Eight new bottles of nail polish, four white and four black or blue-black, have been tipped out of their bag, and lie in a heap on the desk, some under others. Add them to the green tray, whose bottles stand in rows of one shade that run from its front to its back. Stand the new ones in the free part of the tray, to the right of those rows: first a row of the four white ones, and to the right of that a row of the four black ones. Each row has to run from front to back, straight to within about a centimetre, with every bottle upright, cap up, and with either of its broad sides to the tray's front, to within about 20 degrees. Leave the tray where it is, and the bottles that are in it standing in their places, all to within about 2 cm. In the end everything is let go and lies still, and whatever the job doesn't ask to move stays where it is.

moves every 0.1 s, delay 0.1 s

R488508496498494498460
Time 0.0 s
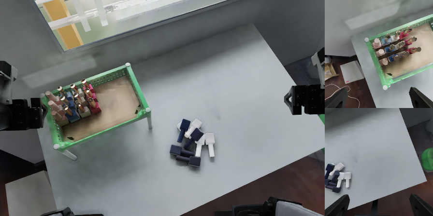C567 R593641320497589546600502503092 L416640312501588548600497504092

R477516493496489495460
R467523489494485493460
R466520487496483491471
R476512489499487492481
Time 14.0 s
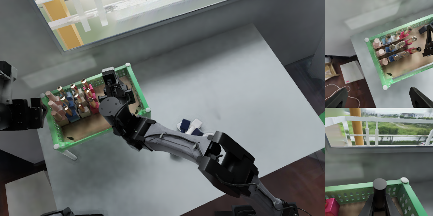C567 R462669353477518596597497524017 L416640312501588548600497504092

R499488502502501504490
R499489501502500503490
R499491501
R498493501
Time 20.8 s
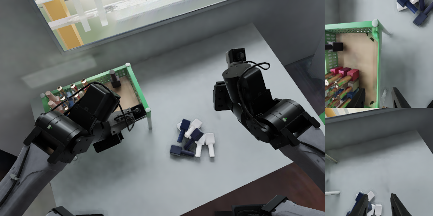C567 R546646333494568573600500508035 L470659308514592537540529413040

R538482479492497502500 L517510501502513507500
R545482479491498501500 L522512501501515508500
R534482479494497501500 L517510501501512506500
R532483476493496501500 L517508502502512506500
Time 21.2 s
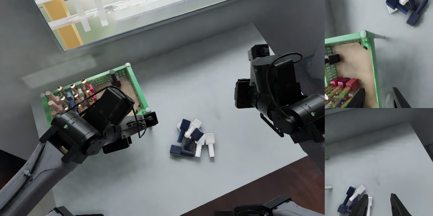C567 R559645332497574567600500505035 L476662307514592536526531409040

R533484475492496502500 L518506502502513506500
R542483476492498501500 L523508501502516507500
R531484477494497502500 L518506502502513506500
R528487475493496501500 L519503503503513505500
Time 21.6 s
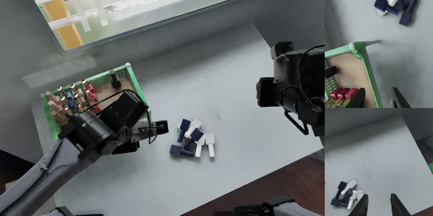C567 R572643330499579561600499502035 L481666305513594533512531406040

R529489474492495502500 L521501503504514505500
R537488475491497501500 L525502503504516505500
R526490478492496502500 L521501503504513504500
R522494478491495502500 L524502503504515505500
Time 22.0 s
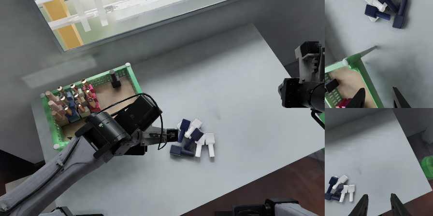C567 R585641326502583556600499499035 L487669304513594532498532405040

R524495477490495502500 L530504502504519507500
R520494479493496503500 L526503503504516506500
R506493482496496503500 L529506502503519507500
R492494483497494504500 L530507502503520507500
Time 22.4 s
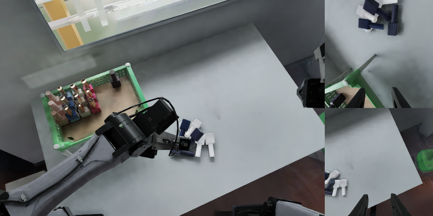C567 R596641324503587549600498498035 L495672304512594530481532407040

R490492486499495504500 L538509501504524508500
R491492487499496504500 L540512499503526510500
R492491489500497503500 L539512499504527510500
R492491489500498503500 L538512500504527510500
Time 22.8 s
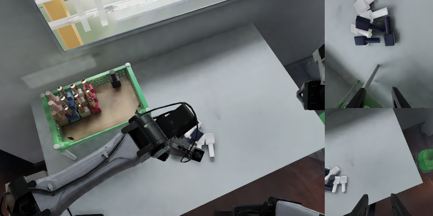C567 R595641322501588548600499502035 L508677302512595528455531416040

R494492490500498503500 L536513499504527510500
R495495492 L536514499503528511500
R497497494 L536515498503528511500
R499497496 L536517498503528511500
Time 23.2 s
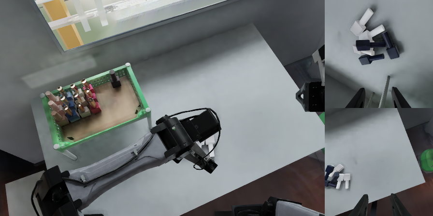C567 R593640321497588547600501503035 L519681301511595528435528430040

R501497498 L533519497503528512500
R501496499 L532520497503528512500
R502497499 L530521497503528513500
R501498500 L528522496503528513500
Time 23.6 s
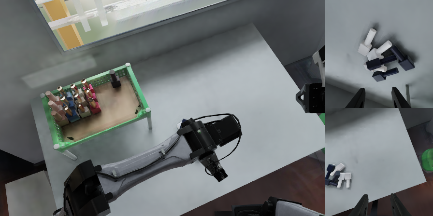C567 R593639320497588547600502503035 L534688301512595528415525454040

L516517496502521511500
L510517496501519512500
L507515497501516511500
L509515498501516510500
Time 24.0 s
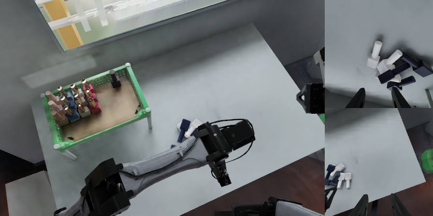C567 R593639320497588547600501503035 L540692300513595528407521470040

L505517495500514511500
L500513494500510510500
L498511495500509509500
L497510495500508508500
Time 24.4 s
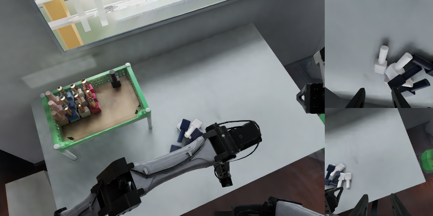C567 R593639320497588547600501503035 L545696300512595528403518481040

L498511496500508508500
L499513496500508508500
L500514496500508508500
L500513496500508508500
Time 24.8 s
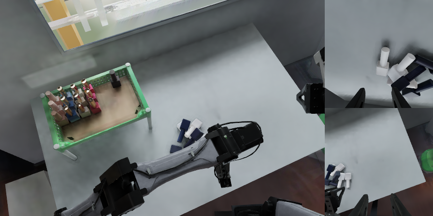C567 R593639320497588547600501503035 L546697300512595528402517487040

L498510496500506508500
L495508496500504507500
L492507496499503507500
L491507496499502507500
